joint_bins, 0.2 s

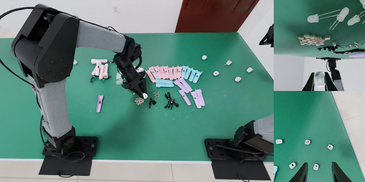R joints -28 101 90 -51 -5 -9, 393 -501 176, 46 -14 -88, -30 -95 -1, 43. L joints -34 116 77 -63 46 -73, 201 27 63, -52 -52 -67, 70 -72 1, 19. Camera -68 43 522, 53 3 -85, 2 -100 -2

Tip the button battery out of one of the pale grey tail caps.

128 128 128 128 128 128 120 130 128 127 127 133 129 43
